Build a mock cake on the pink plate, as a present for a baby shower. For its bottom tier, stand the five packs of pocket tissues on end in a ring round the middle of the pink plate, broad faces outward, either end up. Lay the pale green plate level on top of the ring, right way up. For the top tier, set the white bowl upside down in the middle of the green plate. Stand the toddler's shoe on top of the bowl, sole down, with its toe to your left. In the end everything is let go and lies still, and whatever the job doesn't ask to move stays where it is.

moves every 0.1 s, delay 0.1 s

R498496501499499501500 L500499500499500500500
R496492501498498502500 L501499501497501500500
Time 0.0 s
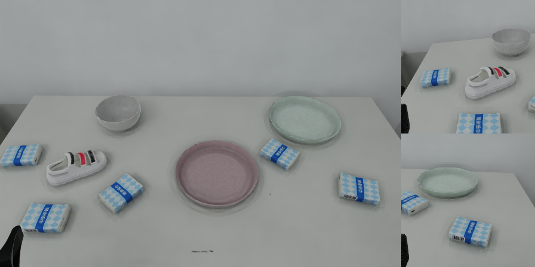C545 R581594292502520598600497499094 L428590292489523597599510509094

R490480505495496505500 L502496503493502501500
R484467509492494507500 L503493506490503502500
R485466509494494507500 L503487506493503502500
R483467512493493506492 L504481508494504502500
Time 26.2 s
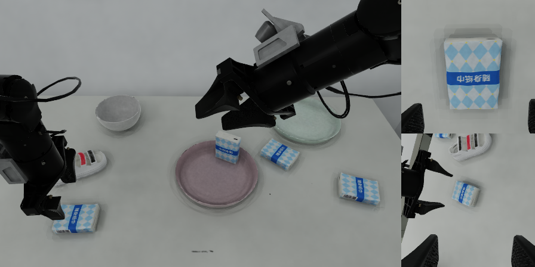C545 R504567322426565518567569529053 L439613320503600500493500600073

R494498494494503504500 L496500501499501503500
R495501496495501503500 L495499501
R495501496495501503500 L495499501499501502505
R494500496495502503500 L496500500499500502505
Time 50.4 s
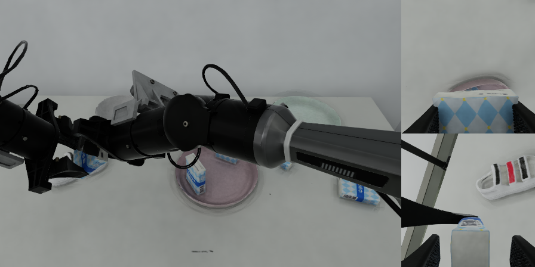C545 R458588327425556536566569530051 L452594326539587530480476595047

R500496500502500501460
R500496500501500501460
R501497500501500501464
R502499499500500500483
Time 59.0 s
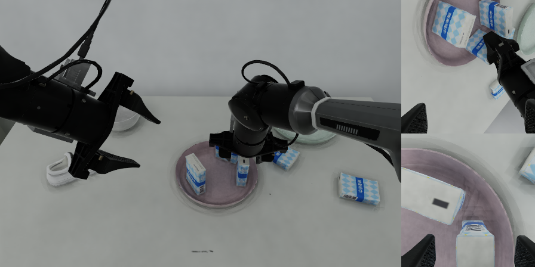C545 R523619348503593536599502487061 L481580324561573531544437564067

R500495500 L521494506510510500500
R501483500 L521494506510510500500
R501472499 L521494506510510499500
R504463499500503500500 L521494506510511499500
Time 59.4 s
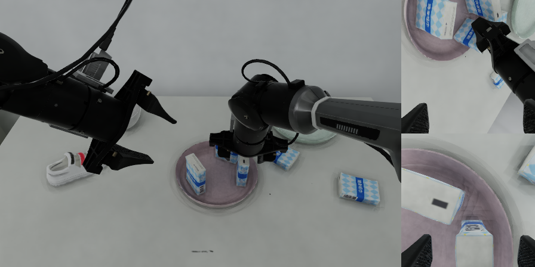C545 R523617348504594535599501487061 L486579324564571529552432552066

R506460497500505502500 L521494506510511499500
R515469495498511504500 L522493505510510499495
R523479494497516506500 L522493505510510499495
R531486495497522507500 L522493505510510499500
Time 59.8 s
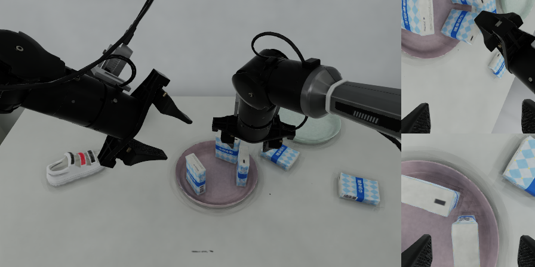C545 R526607348504594535598503479061 L492579325567569527558429540062

R534491494497524508500 L521493505510511499500
R535494492496525508505 L521492504510511499500
R535495491496525508505 L522492504510511499500
R534495491496525508500 L522491503510511498500
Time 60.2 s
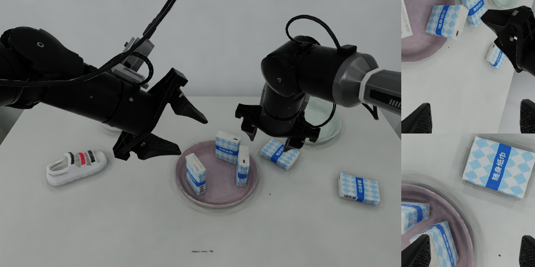C545 R537605347506595531588509454066 L497578326570567524562426526062

R534496491496525508500 L523492502509511498500
R534496491496525507500 L522491501509511498495
R534497491495525507500 L523491500509511498495
R534498490495525508500 L523490499509512498500
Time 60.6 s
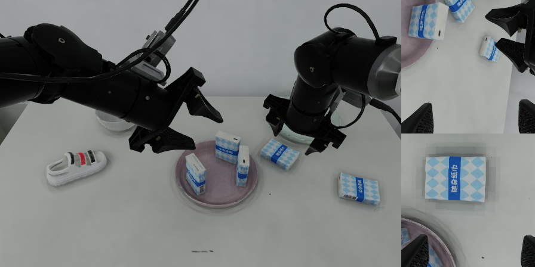C545 R547603345507596528572514432066 L503578327572566522565425512058

R533500490495525508500 L523490499509512498500
R532504489496525508505 L523490498509512498500
R532508489496525508505 L523489498509512498500
R532511490496525508500 L523489498510512498500
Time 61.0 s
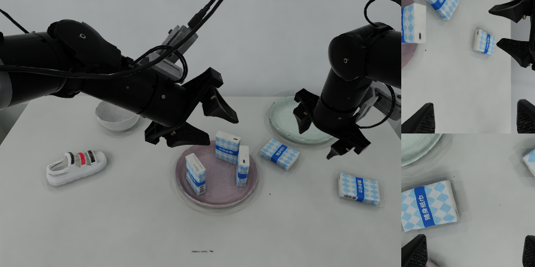C545 R558603343508597523550516415070 L509577327574565518566425498058

R531512492497525508500 L522488498510512498500
R530512493497525508500 L522488498509512498495
R530512493497525508500 L523487497509512498495
R530513493497526508505 L522487497509512498500
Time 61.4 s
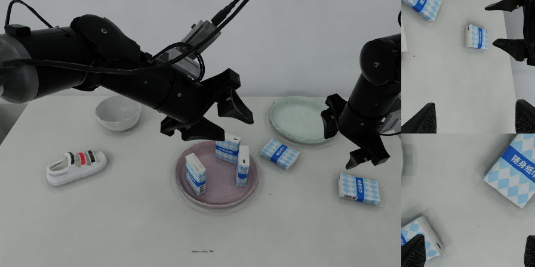C545 R569607342508598519524517404070 L514577328576564513565426484054

R530513493498526508505 L521488496509512498500
R527513493498524508500 L518488496508510498500
R523511493498521508500 L515488496508509498500
R518509494498518507500 L513488496507508497500
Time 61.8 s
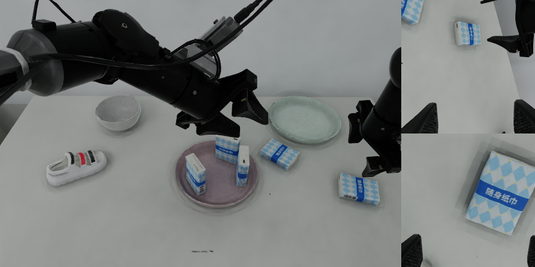C545 R579610340507598517496517402075 L519576328577563509563428473054

R510507495498512505500 L510488497505506497500
R507507495497510505500 L508488496504504497500
R506508495497509505500 L508487496504503497500
R507508495497509505500 L507487496504503497500
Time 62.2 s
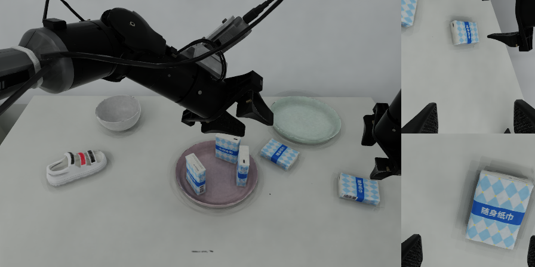C545 R583610340506598517485517403075 L521576328577563508562428468054

R507509495497509505500 L507487496504503497500
R506510495497508505500 L507488496503502497500
R504510495497507505500 L506488496503502497500
R503510495497506504500 L507488496504503497500
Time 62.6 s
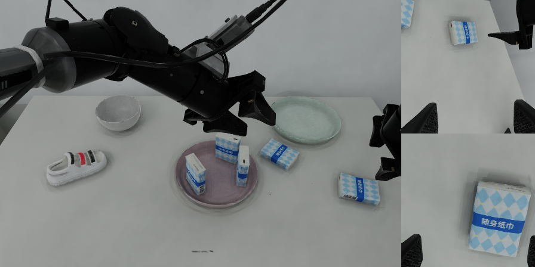C545 R586611340505599516478517404075 L521576328577563507562429467054

R502510495497507504500 L507488497504503497500
R501509496496505504500 L507487496504503497500
R499509496496504504500 L506487496503503497500
R498508496497503504500 L505487496503502497500
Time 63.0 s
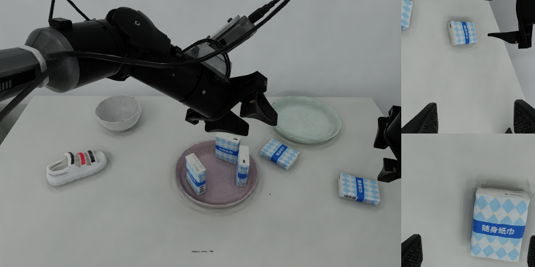C545 R588612339505599516474517405075 L522576328577563507561429466054

R497507496497502504500 L505488496503502497500
R497507496497502504500 L505488496503502497500
R497507497497502503500 L504489497502501497500
R498506497497501502500 L503490498502500497500
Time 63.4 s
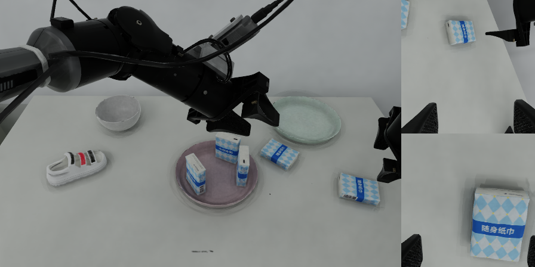C545 R587612339504599516472516405075 L523576328578563506560429464054

R498505497497500502500 L502491498
R499502497 L501494499
L500498501
hold
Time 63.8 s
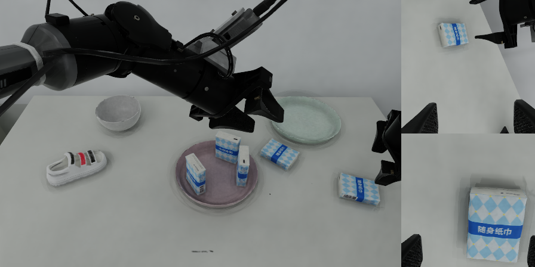C545 R587613339502599514471514405075 L523573327579561507559428462054

L499501502
L499501501
hold
hold
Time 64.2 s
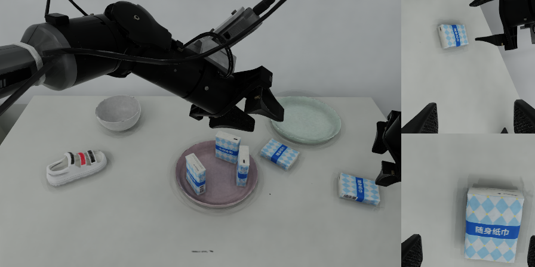C545 R587613339502599513472513405075 L523573327579561507559428462054

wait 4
R500502500
R500504499499501500500
R499511497495502500500
R498519494492502501500
R497526493491502501500
R497530492491502501500
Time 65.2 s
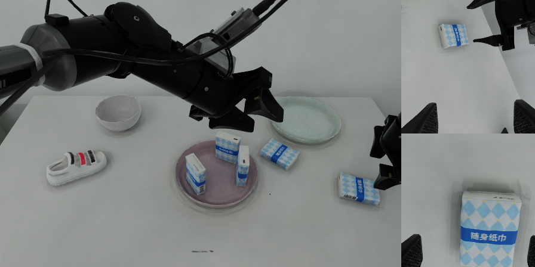C545 R587618338501600507471507405075 L523573327579561507559428463054

R497530494494502500500
R497529496496501500500
R497524498
R498520498
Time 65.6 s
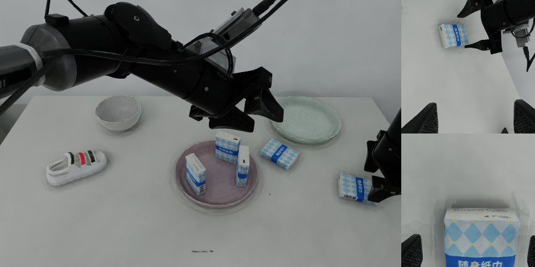C545 R587627337501600502469502405075 L523573327579561507559428463054

R497514497
R497510496
R497506496
R498504496
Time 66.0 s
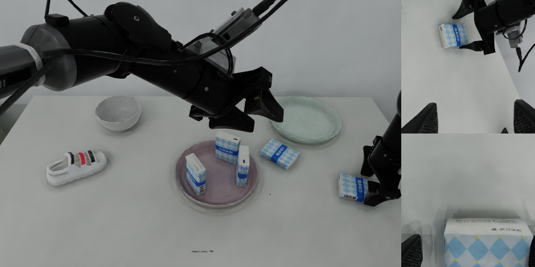C545 R587630337501600502469502405075 L523573327579561507559428463054

R498503496
R497503496
R497503496499500500460
R498503497499500500460
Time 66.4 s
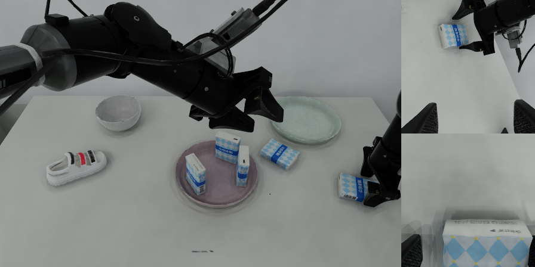C545 R587630336501600501469502405061 L523573327579561507559428463054

R499502498500500500468
R499501499500500500481
R500498499500500500481
R500494499500500500481
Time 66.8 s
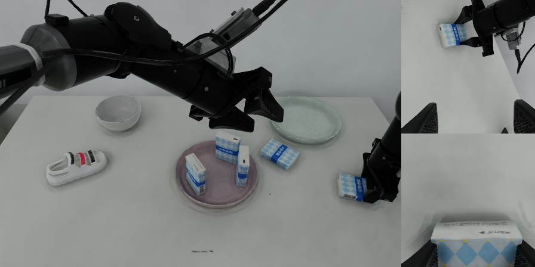C545 R587631336501600501469502405048 L523573327579561507559428463054

R497483498500501501490
R494473498501501502490
R482464495504502507490
R471459495507504513490
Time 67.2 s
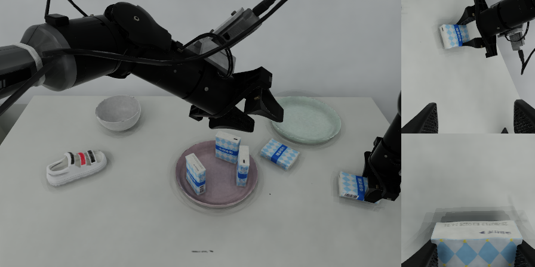C545 R585625335499600502468501405048 L523573327579561507559428463054

R459459493509505518490
R453462489509505521490
R450463488510505522490
R449463489511506522490
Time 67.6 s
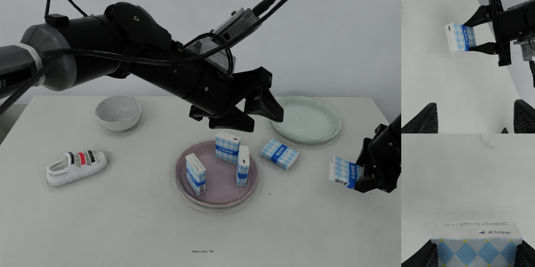C545 R572613332480597512461504408048 L523573327579561507559428463054

R448463491512506522490
R448462493512507523490
R449462495512507523490
R449461495512507524490
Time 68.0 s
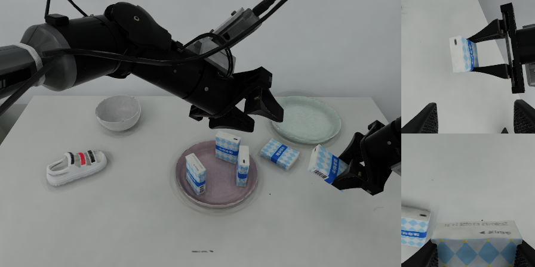C545 R556602327461589524454504411048 L523573327579561507559428463054

R452463496512507523490
R456465497511507522490
R468473501508506516490
R478480504506505512490
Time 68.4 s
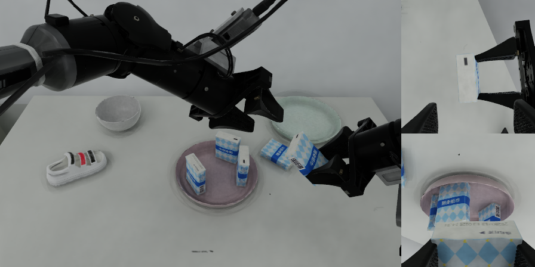C545 R543592323446577535449503414048 L523573327579561507559428463054

R488487506504503508490
R493491507502503506490
R495493508502502505490
R495493508502502505490
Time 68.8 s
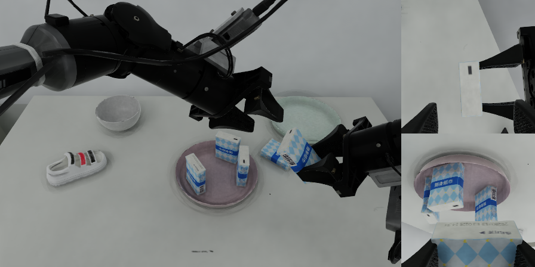C545 R541591322444574537448503415047 L523573327579561507559428463054

R495493507502502505490
R496493507501503505490
R497495506501502504490
R498497505
